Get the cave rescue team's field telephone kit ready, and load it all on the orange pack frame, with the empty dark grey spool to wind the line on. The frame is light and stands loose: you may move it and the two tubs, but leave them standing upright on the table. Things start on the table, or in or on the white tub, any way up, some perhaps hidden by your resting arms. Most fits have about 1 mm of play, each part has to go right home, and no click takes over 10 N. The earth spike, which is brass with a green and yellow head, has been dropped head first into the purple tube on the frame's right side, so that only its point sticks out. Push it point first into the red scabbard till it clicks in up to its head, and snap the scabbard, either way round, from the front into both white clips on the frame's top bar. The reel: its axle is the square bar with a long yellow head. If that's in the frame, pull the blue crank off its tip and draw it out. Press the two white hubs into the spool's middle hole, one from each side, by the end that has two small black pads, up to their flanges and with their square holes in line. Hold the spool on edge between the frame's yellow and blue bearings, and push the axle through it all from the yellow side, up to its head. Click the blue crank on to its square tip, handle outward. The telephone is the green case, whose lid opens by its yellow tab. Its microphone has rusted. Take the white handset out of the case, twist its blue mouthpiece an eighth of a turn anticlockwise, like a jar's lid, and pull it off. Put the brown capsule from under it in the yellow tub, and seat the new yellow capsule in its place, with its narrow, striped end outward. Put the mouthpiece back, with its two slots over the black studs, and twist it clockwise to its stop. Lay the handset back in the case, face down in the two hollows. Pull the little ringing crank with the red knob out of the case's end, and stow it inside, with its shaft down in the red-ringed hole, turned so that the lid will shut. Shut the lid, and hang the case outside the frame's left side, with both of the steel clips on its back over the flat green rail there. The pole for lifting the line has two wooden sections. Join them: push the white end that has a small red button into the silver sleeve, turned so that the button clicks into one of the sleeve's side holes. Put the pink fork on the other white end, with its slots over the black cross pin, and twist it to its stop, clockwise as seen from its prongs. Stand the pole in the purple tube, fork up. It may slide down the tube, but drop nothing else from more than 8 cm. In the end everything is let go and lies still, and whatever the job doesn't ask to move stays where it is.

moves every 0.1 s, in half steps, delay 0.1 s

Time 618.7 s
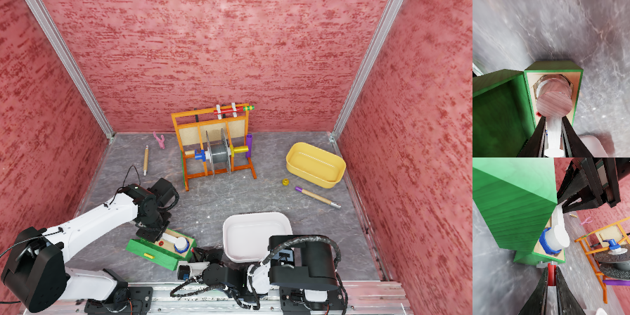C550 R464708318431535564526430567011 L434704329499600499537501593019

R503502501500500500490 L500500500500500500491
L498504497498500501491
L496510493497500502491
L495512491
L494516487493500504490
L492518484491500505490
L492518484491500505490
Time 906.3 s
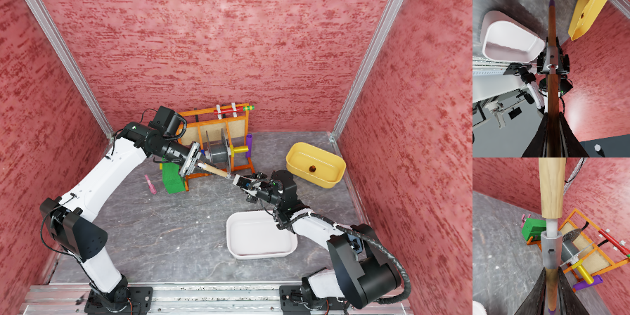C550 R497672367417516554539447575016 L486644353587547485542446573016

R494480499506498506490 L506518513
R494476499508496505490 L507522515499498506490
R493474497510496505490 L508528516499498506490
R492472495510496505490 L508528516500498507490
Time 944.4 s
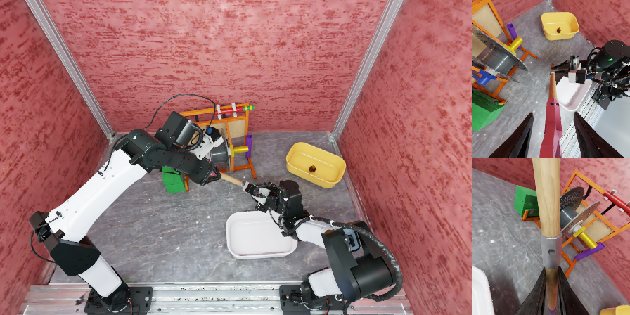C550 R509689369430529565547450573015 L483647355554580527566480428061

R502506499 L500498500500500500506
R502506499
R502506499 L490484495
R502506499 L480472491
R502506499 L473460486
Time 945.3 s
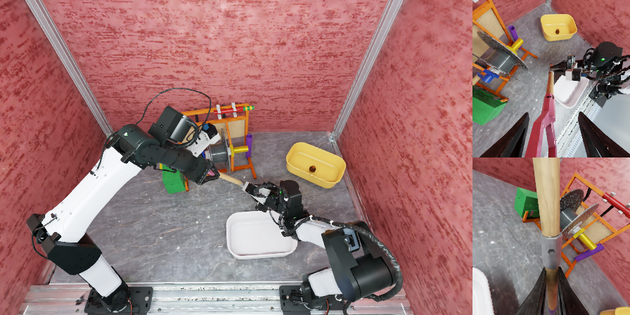C550 R509688369429528565546449573015 L480640353555579527566480428070

R504512500496502498490 L448436476512498493500
R504512500 L454438474514498492500
R504512500496502498490 L459436476515498491500
R504514500493502497490 L463438478514498489500
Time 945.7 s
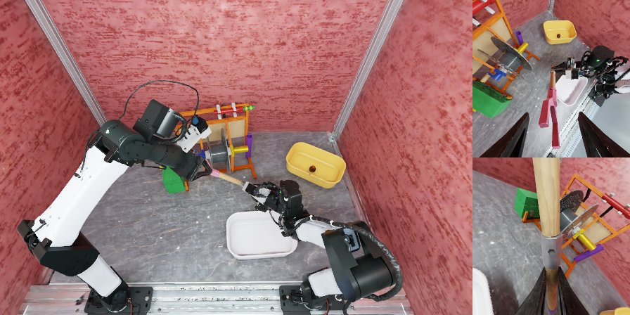C550 R509688369429527565546449572015 L476634351556577530567480428070

R504514500493504497490 L466442483515498491500
R504514500493502497490 L467444485515498491500
R504514500493502497490 L469444484515498491500
R504516500493504497490 L469442484515498491500
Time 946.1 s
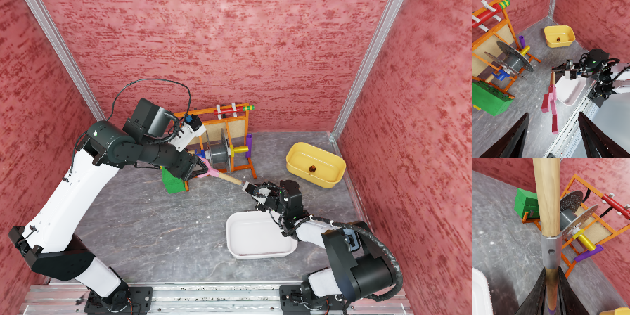C550 R509688369429527565546449572015 L474631350557575533567481428070

R504514500493502497490 L468442487515498491500
R504514500493504497490 L468444487515498491500
R504514500493504497490 L470450486514498492500
R504514500493502497490 L473456483512500493500
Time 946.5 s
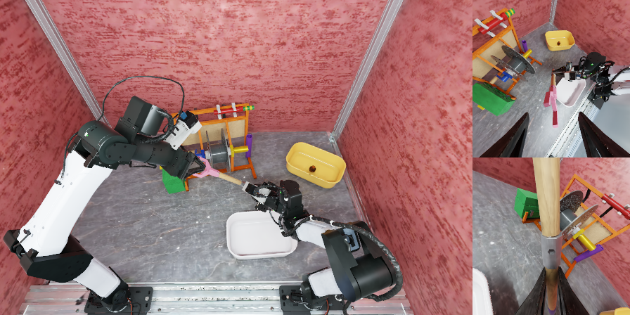C550 R509688369429527565546449572015 L472628350558573536567481428070

R504514500493502497490 L476460484512500493500
R504514500493502497490 L477462486510500494500
R504514500493502497490 L480464486510500494500
R504516500493502497490 L481466488510500494500
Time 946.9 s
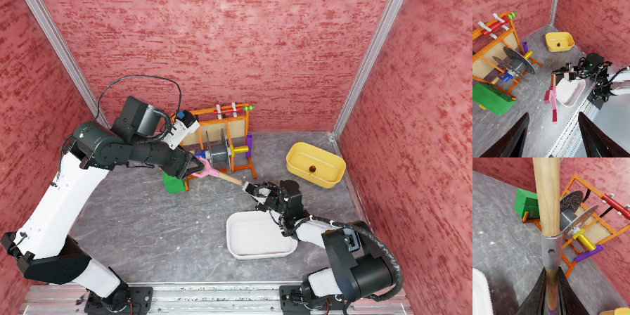C550 R509688369429527565546449572015 L472627350559572536567482428070

R504514500493502497490 L481466488509500495500
R503512501493502497490 L481466488509500495500
R502512499495502496490 L481466488509500495500
R503510501 L481468488509500495500
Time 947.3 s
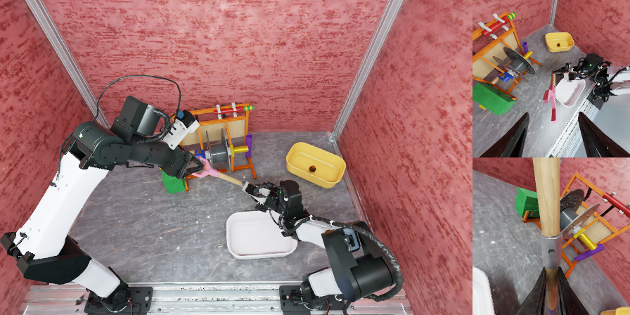C550 R509688369429528564546450573015 L472626350559572537567482428070

R504508502 L481468488509500495500
R504508502 L482472490509500495500
R504508502 L484474489507500496500
R504508502 L485476491507500496500
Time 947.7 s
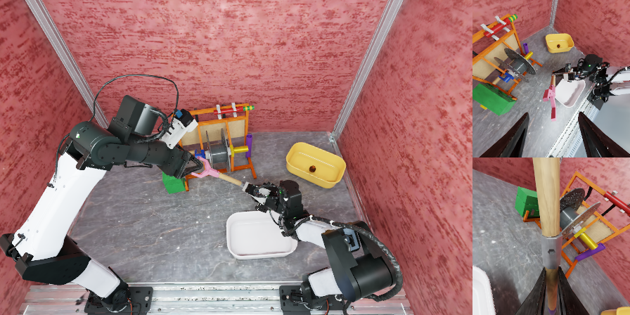C550 R509689369429529564546450573015 L471625349559571537567482428070

R504508502 L488478491507500496500
R504508502 L488478491507500496500
R504508502 L488478491507500496500
R504506502 L488478491507500496500
R504504502 L488478491507500496500
R502502503 L489482493505500497500
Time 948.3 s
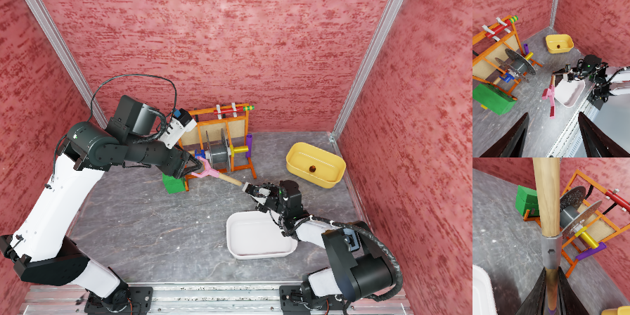C550 R509689368429530564546451574015 L470624349560571538567482428070

L493488497
L498496501
hold
hold
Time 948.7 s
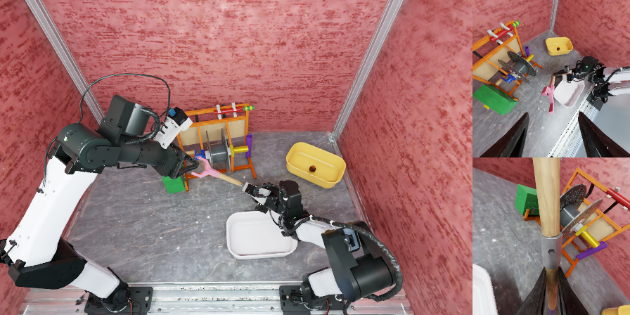C550 R509690368430530564546451574015 L469622348561569539567482428070

hold
hold
hold
hold
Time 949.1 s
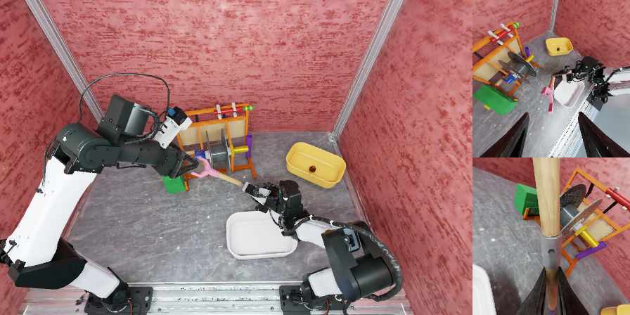C550 R510690369430530565546450573015 L469622348561569540567483428070

L501506502
L501506502
L503506501
R500472531501502509490 L502504503
R498444562502502515490 L502504503
R499412594503502524490 L504504502
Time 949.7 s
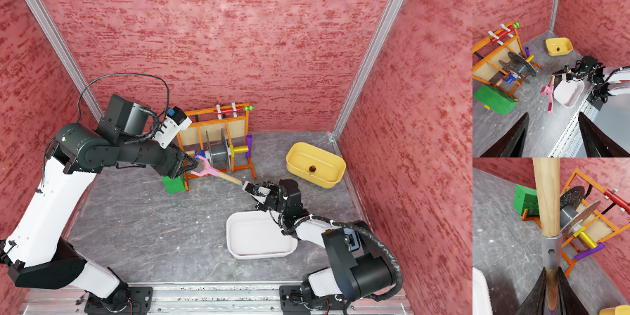C550 R509687371430529565547450572016 L469622348561569540567483428070

R506398609502502529490 L504506502
R513398609498500532490 L502506503
R515402606495496531490 L502506503
R518410606489494532490 L503506501
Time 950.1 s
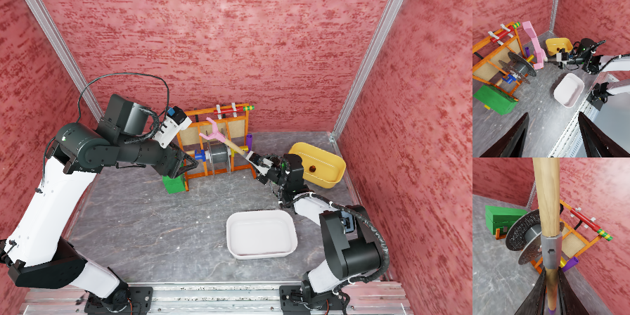C550 R511668391430514570556451567016 L469622348561569540567483428070

R517414609483492534490 L504506502
R514426618469488538490 L502506503
R511438625460484541490 L502506503
R509462621447482544490 L504506502
